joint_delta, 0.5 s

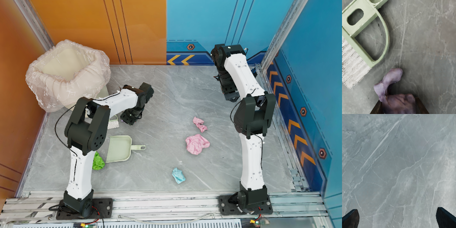R joints 9 134 133 -90 23 92, 451 -301 140, 5 -40 -92, -99 -12 -1, 91. L joints -28 125 89 -53 -24 -88, 393 175 15, 20 36 -91, 87 -50 0, 35. Camera -110 1 851, 53 -3 -85, -3 -100 2

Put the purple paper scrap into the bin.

R500500500500500500501 L480417613331466526496
